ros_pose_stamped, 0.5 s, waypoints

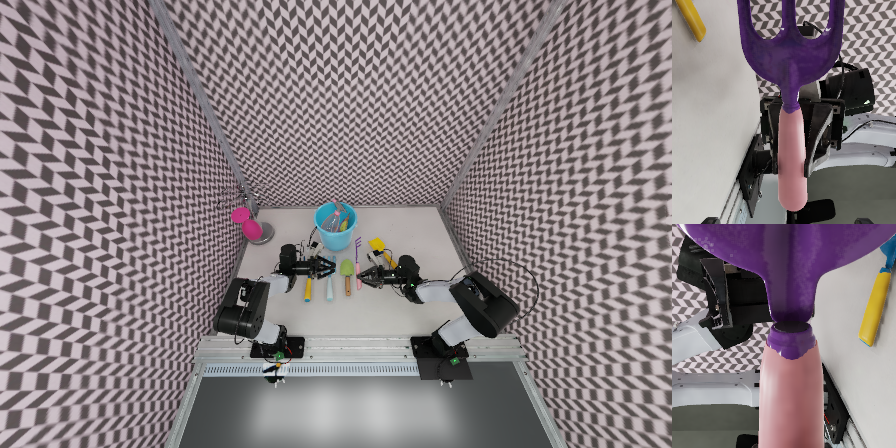R 215 -12 156, 3 100 -9, 12 -9 -99, 25. L 252 95 164, 3 -100 -7, -13 -8 99, 60. Camera -113 67 888, 64 1 -77, 0 -100 -2
right_pose: {position: {x: 0.2147, y: -0.0123, z: 0.1555}, orientation: {x: -0.737, y: -0.034, z: -0.049, w: 0.673}}
right_gripper: {position: 0.0255}
left_pose: {position: {x: 0.2520, y: 0.0953, z: 0.1641}, orientation: {x: 0.732, y: -0.039, z: 0.056, w: 0.678}}
left_gripper: {position: 0.0597}

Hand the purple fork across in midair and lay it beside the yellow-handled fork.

right_pose: {position: {x: 0.2108, y: -0.0056, z: 0.1647}, orientation: {x: -0.711, y: -0.050, z: -0.056, w: 0.699}}
right_gripper: {position: 0.0000}
left_pose: {position: {x: 0.2509, y: 0.0853, z: 0.1734}, orientation: {x: 0.707, y: -0.053, z: 0.054, w: 0.704}}
left_gripper: {position: 0.0598}
